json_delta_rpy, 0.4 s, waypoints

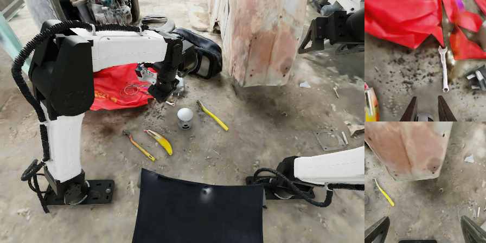R 272 -358 312, 47 0 -88, -2 -100 -1, 93. L 321 68 73, 16 20 -97, 83 -55 3, 27. Camera -94 4 560, 53 -2 -84, -2 -100 1

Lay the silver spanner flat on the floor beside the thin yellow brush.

{"right": {"position": {"x": -0.2, "y": 0.1, "z": 0.1}, "rotation": {"roll": 0.0, "pitch": -0.1, "yaw": 0.0}, "grip": 1.00}, "left": {"position": {"x": 39.9, "y": -12.8, "z": -22.1}, "rotation": {"roll": 4.5, "pitch": -1.0, "yaw": 5.9}, "grip": 0.30}}
